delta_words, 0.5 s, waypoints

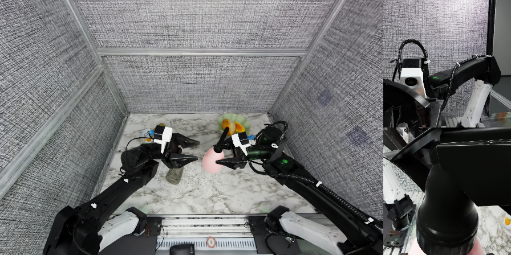R 98 460 252, -100 7 -3, -3 -3 100, 59. L 10 379 220, 94 -30 -16, -16 1 -99, 50. Camera 796, 0 77 64, 100 0 0

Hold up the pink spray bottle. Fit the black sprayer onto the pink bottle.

R right 16 down 50 away 73 tipaway 2 cw 17 tipleft 2 close 41 L left 1 down 1 tipnear 1 tipleft 1 open 1
